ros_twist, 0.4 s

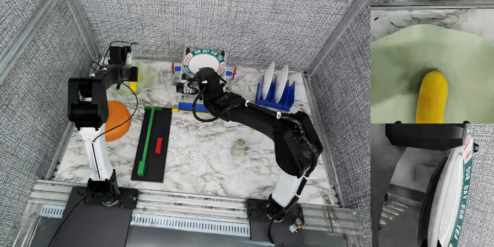R 452 -12 215, 91 13 -40, 39 9 92, 5. L 561 335 89, 67 -1 -74, -1 -100 1, 49. Camera -161 22 871, 51 3 -86, 9 -100 1

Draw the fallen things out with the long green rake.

right_twist: {linear: {x: -0.002, y: 0.000, z: 0.029}, angular: {x: -0.03, y: 0.03, z: -0.01}}
right_gripper: {position: 0.000}
left_twist: {linear: {x: -0.130, y: -0.036, z: 0.025}, angular: {x: 0.00, y: 0.02, z: 0.00}}
left_gripper: {position: 0.050}
